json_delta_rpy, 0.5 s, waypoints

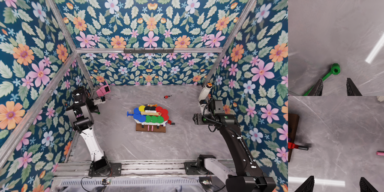R 253 -305 195, 51 3 -86, 4 -100 -1, 65. L 418 447 58, 11 -20 -97, -87 -49 0, 36. Camera -119 62 883, 64 -1 -77, -1 -100 0

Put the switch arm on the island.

{"right": {"position": {"x": 0.3, "y": 0.1, "z": 0.0}}, "left": {"position": {"x": -0.8, "y": 0.2, "z": -23.2}, "rotation": {"roll": -0.4, "pitch": -0.2, "yaw": -0.5}, "grip": 0.39}}
